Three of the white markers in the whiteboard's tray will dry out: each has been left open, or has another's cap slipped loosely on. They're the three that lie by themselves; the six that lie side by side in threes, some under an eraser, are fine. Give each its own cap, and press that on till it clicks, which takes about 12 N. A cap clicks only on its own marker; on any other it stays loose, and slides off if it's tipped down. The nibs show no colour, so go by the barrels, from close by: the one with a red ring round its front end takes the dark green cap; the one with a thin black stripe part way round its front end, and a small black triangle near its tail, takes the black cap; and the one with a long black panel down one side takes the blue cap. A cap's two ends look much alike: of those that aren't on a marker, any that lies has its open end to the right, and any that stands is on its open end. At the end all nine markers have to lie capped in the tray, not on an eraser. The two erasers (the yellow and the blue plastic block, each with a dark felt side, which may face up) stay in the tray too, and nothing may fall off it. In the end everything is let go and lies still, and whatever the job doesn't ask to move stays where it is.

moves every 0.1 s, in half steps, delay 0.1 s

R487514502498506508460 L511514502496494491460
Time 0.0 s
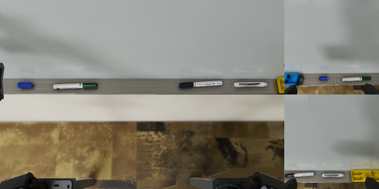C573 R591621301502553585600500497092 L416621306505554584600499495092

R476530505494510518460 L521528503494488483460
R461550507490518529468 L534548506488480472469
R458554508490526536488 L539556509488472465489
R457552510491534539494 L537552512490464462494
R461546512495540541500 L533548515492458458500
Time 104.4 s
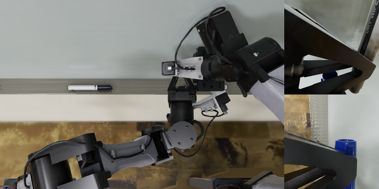C573 R538654310486594532502468595016 L528646311506493600514599506017

R508502507 L513556498496502523490
R508502507 L511556497496502523490
R508500507 L510554499497502521490
R504496509 L510548499496502519490
R501490514507502500490 L506536497496502514490
R500488516506502501490 L505534499496502514490
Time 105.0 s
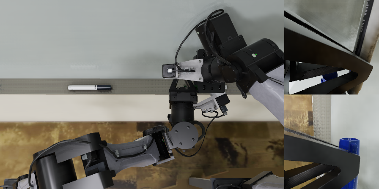C573 R539655309488595530502470595016 L529649311506494600511599505017

R498488515506502501490 L504534498496502514490
R504490514505504499490 L493526505496490519490
R509490512506504497490 L480520511495476520490
R509490512505504499490 L472520512495478520490
R505492507 L467520509495484516490
R502492504 L465520505496490514490
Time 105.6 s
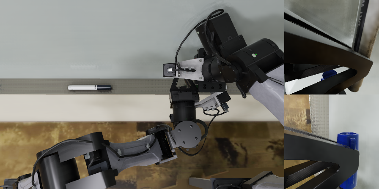C573 R540655310490594532502468595016 L529649312501494600508600506017

R500492504 L459522506495490513490
R500492504 L455522506495490513490
R500492504 L452520507496492511490
R500492504 L452520507496492511490
R500492504 L453518505497492510490
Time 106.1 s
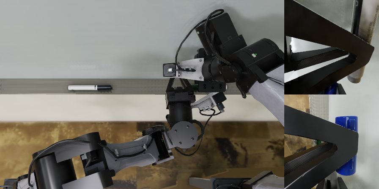C573 R540655310490594532502468595016 L526649311500495600506600505017

R498494499 L454516508497494510490
R497494498 L454514508498494508490
R495494497 L457508507499496506490
R496494495 L458502508
R500506488 L463486508
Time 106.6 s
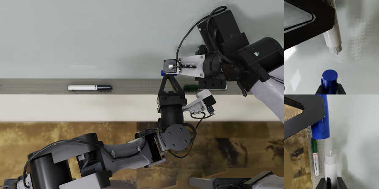C573 R540652313489592537504463593016 L520655310498497600498600503017

R509526473485500494490 L465470512503498490490
R514534471484500491490 L470462512503498488490
R514532471484500491490 L476454514505498484490
R515532474484500491490 L480452514506500478490
R512524479488500493490 L484456516505500471490
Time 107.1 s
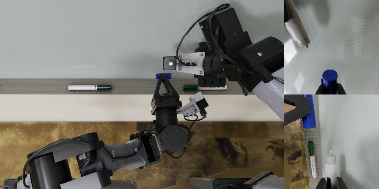C573 R540652312488592536504464593016 L517659310497499600492600501017

R507516488491500495490 L483462518505502468490
R505510496 L483466520505502464490
R503506499 L487466514505504468490
R501506503 L494464506504504473490
R500504504 L496464500505504475490
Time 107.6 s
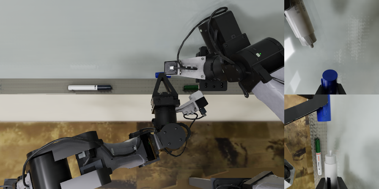C573 R541653310489594533503467594016 L517659311498499600498600501017

R500504504 L495462501506502478490
R500504504 L493462505506502478490
R498504503 L493462505506502478490
L493462505506502478490
L493462505506502478490
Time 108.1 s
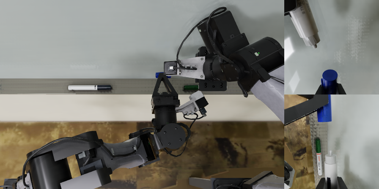C573 R541654310490594532503468595016 L517659311499499600499600501017

L493462505506502478490
L491464504505502480490
L491466504504500481490
L494470503504500486490
L496478502502500489490
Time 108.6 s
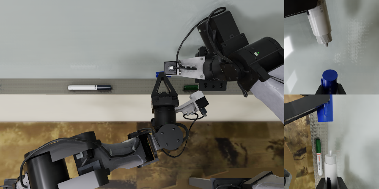C573 R541654311490594532503468595016 L517656311500497600506600503017

L496492502
L498500503
L498504503
L499504502
L500504500
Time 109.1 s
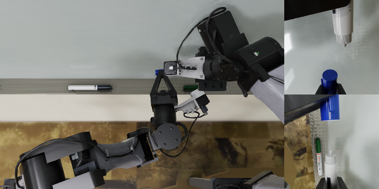C573 R541654311490594532503468595016 L517654311500497600510599503017

L500504500
L500504500
L500504500
hold
hold
hold
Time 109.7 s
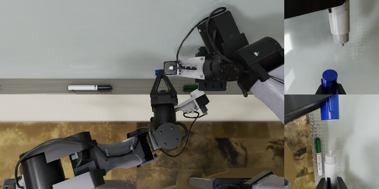C573 R541654311490594532503468595016 L517655311500497600508600503017

hold
hold
R501498503502498508490 L493498505500498507490
R501498503503496515490 L487498511502496513490
R500498500502494517490 L487498511501496514490
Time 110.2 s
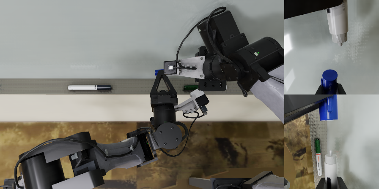C573 R541654311489594533504467594016 L516655312500497600507600503017

R499498495501490522490 L494496503503498511490
R495494493503488527490 L504494493501502505490
R497492494504490525490 L506494490
R497488498504490528490 L507494492
R493488500505488531490 L504494493
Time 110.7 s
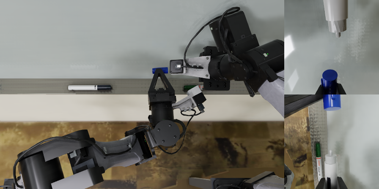C573 R541655311479593532505469595016 L515655313498497600502600503017

R489488498505488526490 L504496493
R486488496505488519490 L504494493
R485490498506490513490 L504496493
R490490501506492510490 L503496495
R493492500506494510490 L503496495
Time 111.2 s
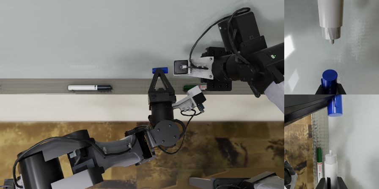C573 R540655311470590531504469595016 L515655313499497600502600503017

R493490500506496510490 L503496495
R495492501505496507490 L502496497
R496492500505496507490
R498492499503496506490
R498492499504498505490
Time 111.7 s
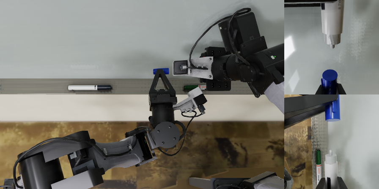C573 R540655311468589531503468595016 L515654312499497600502600503017

R499494497
R498496496
R498498492
R498500492
R500500493
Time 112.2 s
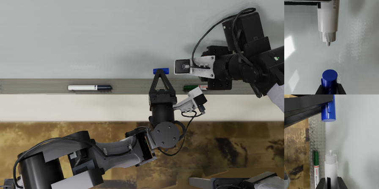C573 R540654312466588533503466594016 L515654312499497600502600503017

R500502493
R500504496
R500504496
R502502497
R502502497
R502502497
R502502497
R502502497
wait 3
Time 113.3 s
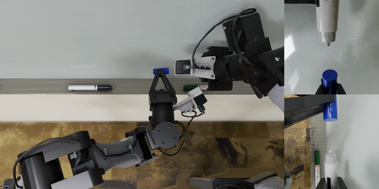C573 R540654311466588533503466594016 L515654312499497600502600503017

hold
hold
L501500498501498498490
L504500498500498496490
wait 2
L513500498502504497490
L519498499502508497490
L526498499502512497490
L532500498503516499490
L534498497503518499490
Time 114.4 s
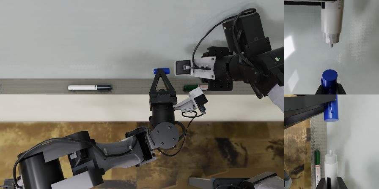C573 R540654311466588532503467594016 L516654312501496600503600504017

L536498498503518499490
L531500499502516501490
L526502499502514501490
L525502501502512501490
L525502501500512500490
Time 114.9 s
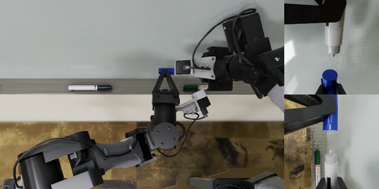C573 R540654311466588532503467594016 L519653311507495600504600504017

L525502501500512500490
L525502501500512500490
L528502500500510500490
L533502499500510500490
L538502499500510500490
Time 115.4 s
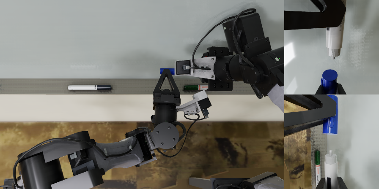C573 R540654311466588532503467594016 L520653311509495599504600504017

L540502498500510500490
R496498500 L544502496500510500490
R491498499 L547510495499512502490
R488496500500498504490 L548516493500512504490
R487496502500498507490 L552522491499514506490
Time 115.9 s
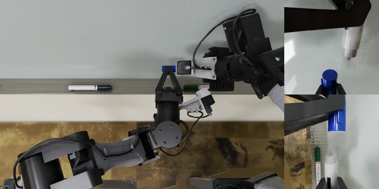C573 R542655311469589532504467594016 L521650312507494600508600505017

R487494502500496507490 L552528491498508511490
R489496503 L541536494497500517490
R497496505 L527540502495490520490
R496496507 L521542503496486523490
R493496508 L522544499495492525490
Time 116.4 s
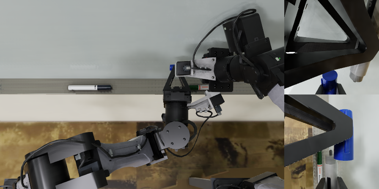C573 R540654310465589531503468595016 L526647311507493600511599507017

R490494508505498503490 L521546496496498523490
R492494509 L516546496496500523490
R497494512 L515544497497500521490
R502496513 L514546499495500520490
R502496513 L514546499496500519490
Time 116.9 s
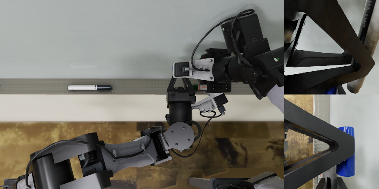C573 R538654309464588530502469595016 L527647311506493600508599507017

R502496513 L514546499496500519490
R502496513 L514546499496500519490
R502496513 L510544499494500518490
R502496513 L505544499495500516490
R502494513 L504540498495500516490
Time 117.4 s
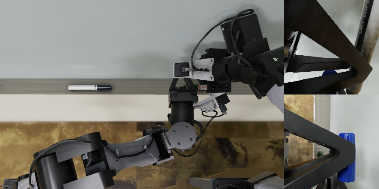C573 R538654309464588530501469595016 L529648311506492600507599507017

R500494512 L504538498495500516490
R498494511 L504540498495500516490
R498494511 L502540497495500516490
R504496509504504498490 L491534504493488519490
R510498511505504496490 L479526508494476522490
R509498508505504496490 L473526507494476522490
R508498507 L469526505493482519490
R505498503 L466528503494490518490
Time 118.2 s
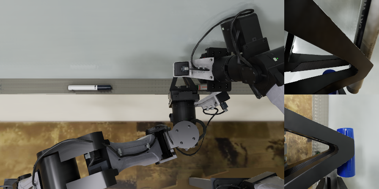C573 R539654310465588531502467595016 L528648312500493600504600507017

R505498503 L461528503495490516490
R505498503 L455528502495490516490
R505498503 L454524503495492513490
R502496501 L457522503495494513490
R498496499 L457520503495494513490
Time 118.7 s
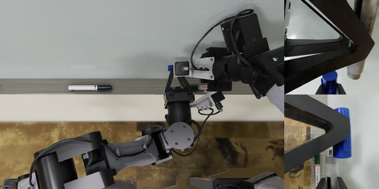C573 R540654312467588534502465594016 L524648311498493600503600507017

R498500492 L459520504496494511490
R497500489494500503490 L458520505496494511490
R497500489494500503490 L459516506497496510490
R497500489494500503490 L459512506498496508490
R498500487495498501490 L464500507
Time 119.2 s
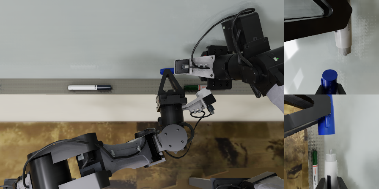C573 R539653312466587535503464593016 L519652310497495600497600505017

R507510483493500496490 L467480509
R510514483492500493490 L473472510502498492490
R512514484492500493490 L476464509502498489490
R512514484492500493490 L480464514503500483490
R511514485492500493490 L483470518503500479490
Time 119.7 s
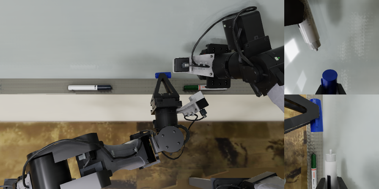C573 R538653312463587534503465593016 L517656310497497600490600503017

R509512489494500494490 L483476520503500474490
R508508493496500495490 L486480520502502473490
R506506497 L490482517502504476490
R505504499 L495480509502506480490
R504504500 L499480502503506483490
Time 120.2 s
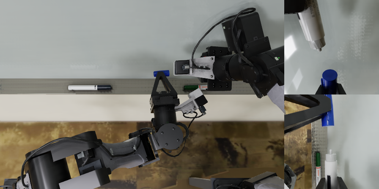C573 R539653311464588531503467594016 L516657311496497600497600503017

R503502502 L501480498502506485490
L499478502503506488490
L498478503503504488490
L498478503503504488490
L498478503503504488490
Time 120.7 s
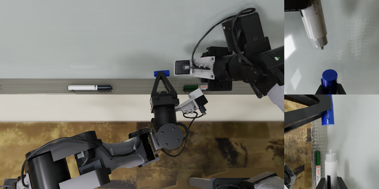C573 R539654311465588532503467594016 L516657311496497600499600503017

L498478503503504488490
L498478503503504488490
L496478502502504489490
L494480503501502491490
L495480501502502492490
L496484502
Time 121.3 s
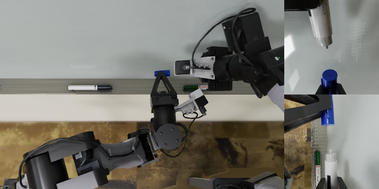C573 R539654311465588532503467594016 L516655311498497600503600503017

L499494502
hold
hold
hold
hold
hold
